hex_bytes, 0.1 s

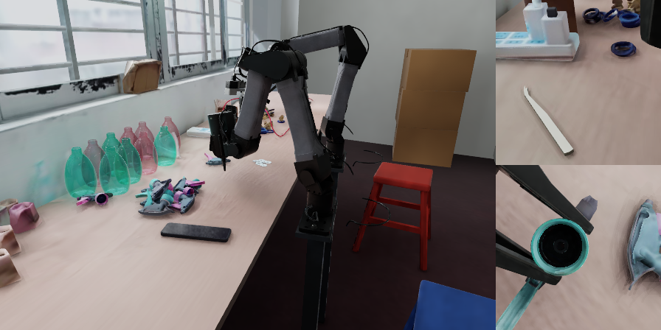R -11 258 1181, -43 86 -25, -50 0 87, 24. L -60 318 1140, 6 12 99, 99 11 -7, 31. Camera 428, 0 34 94, 100 0 0

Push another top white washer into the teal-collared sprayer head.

800800800806802803C1A8058007FE7F07FE801FFF
